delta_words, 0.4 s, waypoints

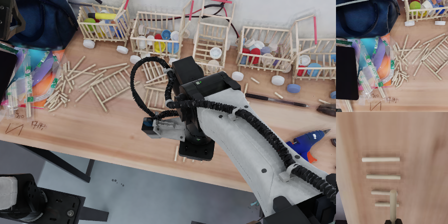R 62 626 166, 2 100 -4, 18 3 98, 3. L -294 389 321, 8 90 43, 98 1 -20, 94. Camera 683, 0 93 37, 100 0 0

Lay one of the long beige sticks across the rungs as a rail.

R left 4 down 25 near 1 tipaway 2 cw 1 tipleft 1 close 3 L right 0
